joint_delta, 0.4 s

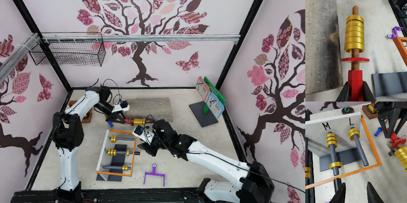R joints 48 70 50 -20 -17 -14, 206 -6 185, 28 74 -62, 94 -35 0, 34. L joints -12 126 110 -81 47 84, 370 101 133, -23 -70 -68, -97 13 20, 20. Camera -124 -51 889, 64 -2 -77, -2 -100 0

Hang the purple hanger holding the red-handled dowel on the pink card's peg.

R471444459368486405500 L500500500500500500480
